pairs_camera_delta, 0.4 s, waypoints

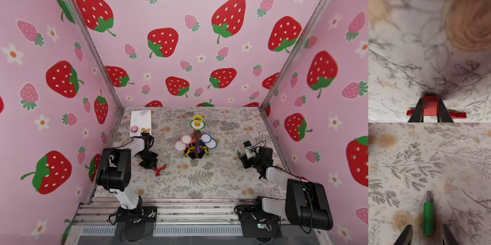R 365 211 923, -20 -7 98, 95 -26 18, 36. L -183 273 901, 22 72 66, 50 -66 56, 17. Camera 886, -1 -63 -78

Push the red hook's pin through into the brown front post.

R: grip=+1 | L: position x=+64 y=-58 z=-51 rotation rx=+26.7 ry=-2.7 rz=+9.8 grip=-17
